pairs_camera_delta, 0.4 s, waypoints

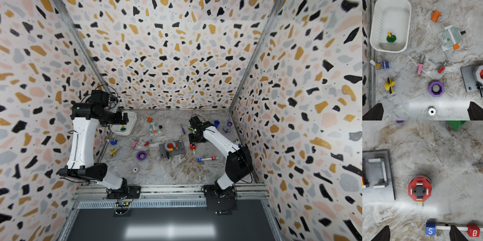R 105 147 859, -6 44 89, 99 -9 11, 66. L -364 1 700, -1 18 98, 100 -1 1, 94. Camera 898, 1 -64 -77

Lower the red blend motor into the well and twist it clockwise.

R: position x=-4 y=+27 z=+31 rotation rx=+0.7 ry=+1.3 rz=-0.2 | L: position x=+0 y=+0 z=+0
